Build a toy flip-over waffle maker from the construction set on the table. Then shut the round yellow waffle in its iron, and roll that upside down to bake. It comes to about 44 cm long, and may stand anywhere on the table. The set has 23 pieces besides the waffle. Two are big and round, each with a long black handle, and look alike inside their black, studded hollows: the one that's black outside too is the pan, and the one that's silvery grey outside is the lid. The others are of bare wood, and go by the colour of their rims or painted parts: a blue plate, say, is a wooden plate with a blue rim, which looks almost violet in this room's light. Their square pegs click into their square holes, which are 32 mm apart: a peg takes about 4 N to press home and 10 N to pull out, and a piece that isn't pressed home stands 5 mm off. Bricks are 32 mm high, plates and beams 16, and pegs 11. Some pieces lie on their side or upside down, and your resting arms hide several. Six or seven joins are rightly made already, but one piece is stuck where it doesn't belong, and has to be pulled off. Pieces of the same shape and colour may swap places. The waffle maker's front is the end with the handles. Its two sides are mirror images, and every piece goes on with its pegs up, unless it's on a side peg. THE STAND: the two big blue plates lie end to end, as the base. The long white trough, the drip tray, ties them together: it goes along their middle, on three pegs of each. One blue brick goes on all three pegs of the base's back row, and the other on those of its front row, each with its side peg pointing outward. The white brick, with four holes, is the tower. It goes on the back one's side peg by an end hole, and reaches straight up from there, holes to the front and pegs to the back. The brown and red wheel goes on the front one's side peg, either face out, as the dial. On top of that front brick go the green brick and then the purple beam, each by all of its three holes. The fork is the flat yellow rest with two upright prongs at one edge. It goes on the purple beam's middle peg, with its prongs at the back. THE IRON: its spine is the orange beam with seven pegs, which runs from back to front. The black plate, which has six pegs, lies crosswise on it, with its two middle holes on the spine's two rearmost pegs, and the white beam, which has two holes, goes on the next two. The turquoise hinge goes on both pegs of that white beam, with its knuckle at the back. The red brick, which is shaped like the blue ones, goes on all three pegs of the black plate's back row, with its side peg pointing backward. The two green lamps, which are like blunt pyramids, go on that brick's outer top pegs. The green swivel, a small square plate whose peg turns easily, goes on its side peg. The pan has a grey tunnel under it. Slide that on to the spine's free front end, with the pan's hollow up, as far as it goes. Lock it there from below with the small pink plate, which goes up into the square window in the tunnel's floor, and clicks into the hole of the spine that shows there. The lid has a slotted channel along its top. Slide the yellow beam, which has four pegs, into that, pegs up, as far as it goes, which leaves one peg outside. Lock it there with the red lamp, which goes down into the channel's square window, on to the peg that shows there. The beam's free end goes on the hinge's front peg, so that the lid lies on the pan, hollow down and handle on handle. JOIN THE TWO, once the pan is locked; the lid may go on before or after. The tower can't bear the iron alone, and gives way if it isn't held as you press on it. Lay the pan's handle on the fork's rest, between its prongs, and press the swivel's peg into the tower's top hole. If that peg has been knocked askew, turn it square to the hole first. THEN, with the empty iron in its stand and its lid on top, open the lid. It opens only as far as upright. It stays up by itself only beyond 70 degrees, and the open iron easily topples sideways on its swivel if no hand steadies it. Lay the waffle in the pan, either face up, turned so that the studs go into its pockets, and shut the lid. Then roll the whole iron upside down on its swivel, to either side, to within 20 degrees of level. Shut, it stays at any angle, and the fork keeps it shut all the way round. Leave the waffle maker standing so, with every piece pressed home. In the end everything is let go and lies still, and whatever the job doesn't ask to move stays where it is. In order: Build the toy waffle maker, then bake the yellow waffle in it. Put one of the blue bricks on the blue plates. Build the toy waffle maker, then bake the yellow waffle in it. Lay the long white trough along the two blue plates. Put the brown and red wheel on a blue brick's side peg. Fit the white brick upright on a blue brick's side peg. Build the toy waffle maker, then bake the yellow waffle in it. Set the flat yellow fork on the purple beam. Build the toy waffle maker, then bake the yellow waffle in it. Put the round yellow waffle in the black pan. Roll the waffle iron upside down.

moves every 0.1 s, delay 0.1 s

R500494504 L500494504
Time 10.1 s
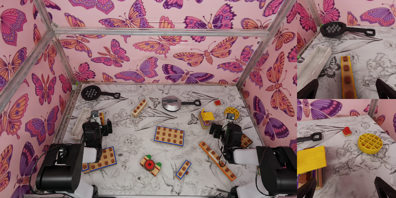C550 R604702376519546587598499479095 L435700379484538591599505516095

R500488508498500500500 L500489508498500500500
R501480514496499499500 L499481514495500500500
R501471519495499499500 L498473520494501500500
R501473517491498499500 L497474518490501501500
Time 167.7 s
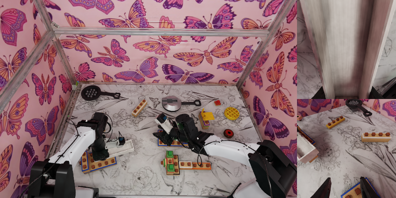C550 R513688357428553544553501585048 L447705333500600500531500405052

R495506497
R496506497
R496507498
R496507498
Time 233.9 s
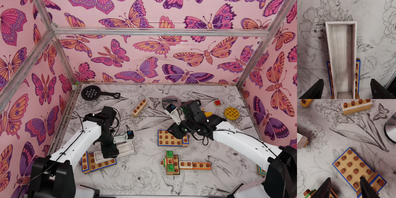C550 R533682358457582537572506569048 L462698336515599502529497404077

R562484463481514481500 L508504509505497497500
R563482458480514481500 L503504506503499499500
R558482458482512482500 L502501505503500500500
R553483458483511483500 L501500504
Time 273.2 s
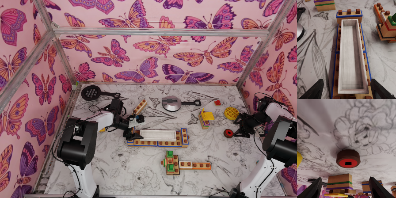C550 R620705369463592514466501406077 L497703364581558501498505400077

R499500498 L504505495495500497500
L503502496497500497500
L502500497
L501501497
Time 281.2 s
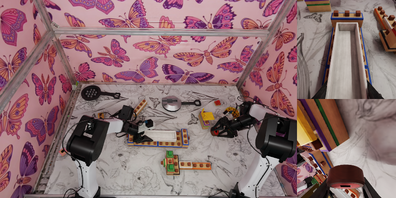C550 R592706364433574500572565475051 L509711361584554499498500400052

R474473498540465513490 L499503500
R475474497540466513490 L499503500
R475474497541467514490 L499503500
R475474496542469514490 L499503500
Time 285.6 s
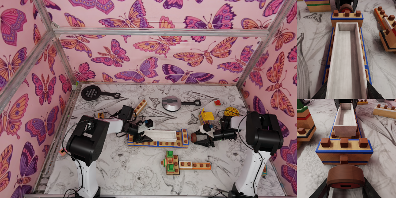C550 R565714359409541502502501600051 L509711361584554499498500400052

R496494502503501500490 L499503500
R500494503503501499490 L499502500
R501494502503501499490 L499503500
R501494501503501499490 L499503500
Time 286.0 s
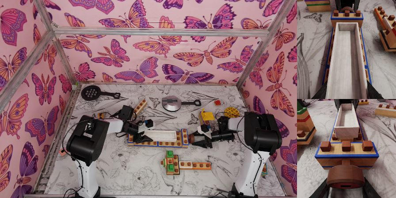C550 R563715359408540502503502600051 L509711361584554499498500400052

R501494501504501499490 L499503500
R501494501504500499490 L499503500
R501494501504500499490 L499503500
R501494501503500499490 L499502500
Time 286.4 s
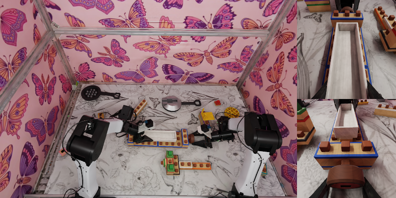C550 R563715359408540502503502600051 L509711361584554499498500400052

R501494501503500499490 L499503500
R501494501503500499490 L499503500
R501494501503500499490 L499503500
R501494501503500499490 L499503500
R501495500503500499490 L500502500
R501496500 L499502500
L499502500
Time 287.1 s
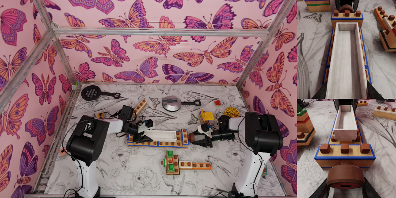C550 R563713360409540503503500600051 L509711361584554499498500400052

R500502498 L499502500
R500502498 L499503500
R500502498 L499503500
R500502498 L499503500
R501502498 L499502500
R501501499 L499502500
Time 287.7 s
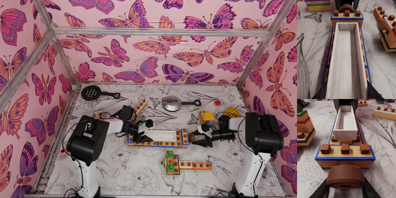C550 R563713359409540503503499600051 L509711361584554499498500400052

L499502500
L499502500
R499500499 L499503500
R498500499 L499502500
R497500500 L499502500
R496501500 L499502500
R495501500 L499502500
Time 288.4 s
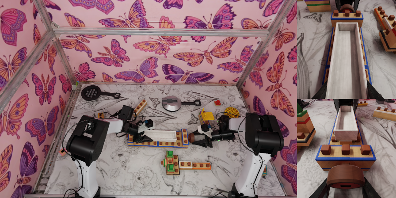C550 R562713359409540503503499600051 L509711361584554499498500400052

R495501500 L499502500
R496500500 L499502500
R497500500 L499502500
L499503500
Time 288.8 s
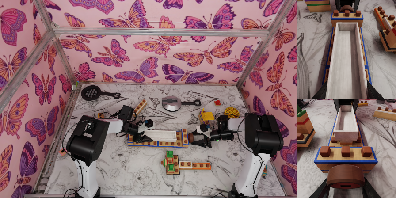C550 R561713359409541503503499600051 L509711361584554499498500400052

L499502500
L500502500
L500502500
L499502500
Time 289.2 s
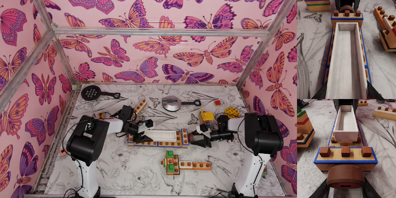C550 R561713359409541503503499600051 L509711361584554499498500400052

L499502500
L500502500
L500502500
R492497498500499502490 L504499498500501498490
R484493497500497505490 L508495497501503496490
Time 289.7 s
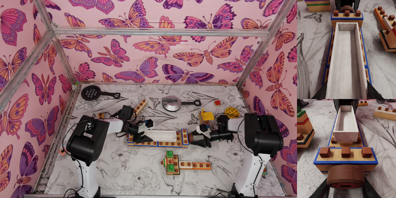C550 R561713359409541503503499600051 L509711361584554499498500400052

R482492496500497506490 L512492495502504495490
R481490494500496507490 L516488494503506493490
R482488493499496508490 L520485492503508491490
R480487492499495509490 L523482490504509489490
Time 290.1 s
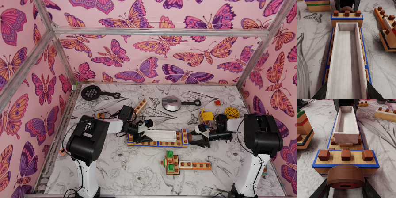C550 R559713359409541503503498600051 L509711361584554499498500400052

R480488492499495512490 L523482490504509489490
R481489492498496514490 L523482490504509489490
R481489491498498514490 L523482490504509489490
R481489490498500514490 L523482490504509489490
R480487490498500509490 L523482491504509489490
R479484490498498503490 L523482490504509489490
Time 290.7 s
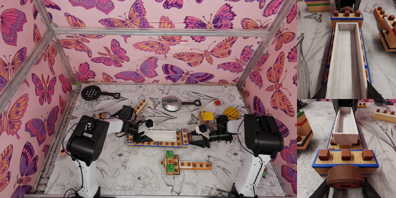C550 R559713359408539506506497600051 L509711361584554498498501400052

R479484494498491503490 L522482491503508490490
R478485497498486504490 L523482491503508490490
R479487498498487509490 L523482491503508490490
R480489495498490513490 L523482491503508490490
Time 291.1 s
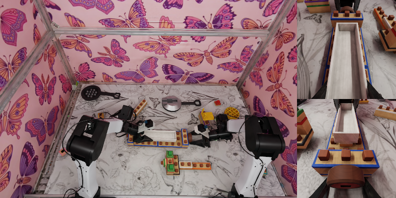C550 R559712360410544503502497600051 L509711362585553499498501400052

R481489490498495514490 L523482489504509490490
R481488488498498514490 L524482488504510490490
R488493491498500510490 L517487491502507493490
R495497495498501505490 L511493494501504496490
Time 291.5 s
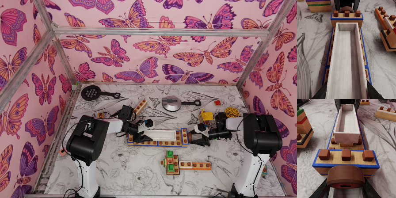C550 R559713360409542502501497600051 L509711362584554499499501400052

R501500497498501501490 L505498496500502498490
R506503499498502499490 L499503498499500501490
R505503499 L500503498
R505503499 L500503498
R504503498 L500502498
R504503498 L500502498
R504503498 L500502498
R504503498 L500502498
R504503498 L500502498
R503503498 L500502498
R503503498 L500502498
R503503499 L500502498
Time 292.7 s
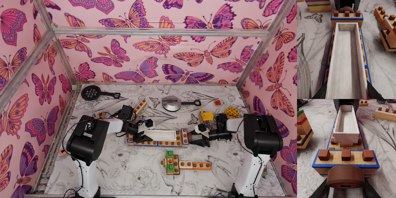C550 R559713360409541504503497600051 L509711362584554499498501400052

R503503499 L500502498
R503503499 L500502498
R503503499 L500502498
R503503499 L500502498
R503503499 L500502498
R503503499 L500502498
R503503499 L500502498
R502502499 L500502498
R502502500 L500502498
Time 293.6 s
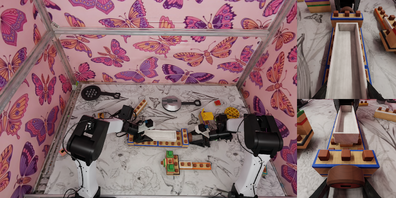C550 R559713360409541504503498600051 L509711362584554499498501400052

R500501499 L499502498
R498500498499500501490 L499502498
R498500498499500501519 L499502498
R498500499499499501519 L499502498
R497500499499499500515 L499502499
R495499500 L499502499
